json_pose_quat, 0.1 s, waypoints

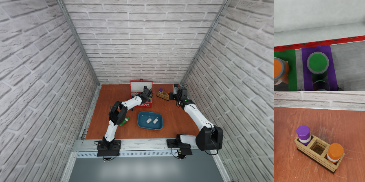R 397 -286 218, 82 3 -58, 4 -100 0, 47. L 444 -28 118, 70 -11 -71, -16 -99 -1, 34. Camera -124 69 906, 63 -1 -77, -2 -100 0
{"right": {"position": [0.397, -0.286, 0.218], "rotation": [0.008, -0.888, -0.020, -0.460], "gripper": 0.047}, "left": {"position": [0.444, -0.028, 0.118], "rotation": [0.027, 0.921, -0.076, 0.381], "gripper": 0.034}}

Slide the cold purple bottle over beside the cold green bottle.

{"right": {"position": [0.397, -0.286, 0.219], "rotation": [0.010, -0.888, -0.017, -0.459], "gripper": 0.048}, "left": {"position": [0.441, -0.032, 0.117], "rotation": [0.031, 0.920, -0.077, 0.383], "gripper": 0.035}}
